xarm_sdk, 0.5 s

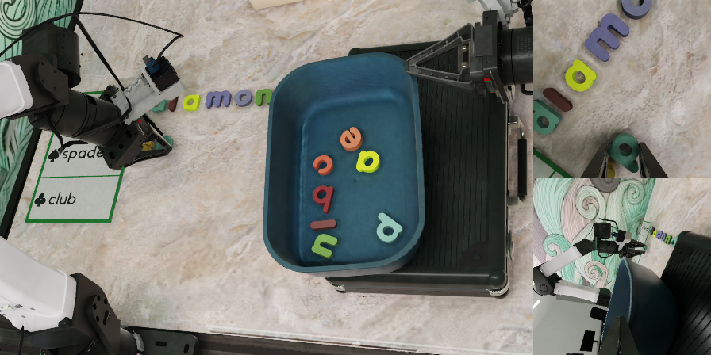R 320 -48 132, -1 100 -4, 24 -3 -97, 0. L 296 328 24, 23 -24 -94, -75 -66 -2, 27. Camera -121 -205 779, 40 40 -83, 17 -92 -36
right.set_servo_cartesian([320.4, -48.3, 132.1, -92.2, -13.7, 1.3])
right.set_gripper_position(0)
left.set_servo_cartesian([295.8, 328.4, 24.0, -179.0, -19.8, -49.2])
left.set_gripper_position(237)

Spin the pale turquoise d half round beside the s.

right.set_servo_cartesian([320.4, -48.5, 132.1, -92.2, -13.8, 1.3])
left.set_servo_cartesian([293.6, 327.1, 15.8, -180.5, -18.9, -49.1])
left.set_gripper_position(351)
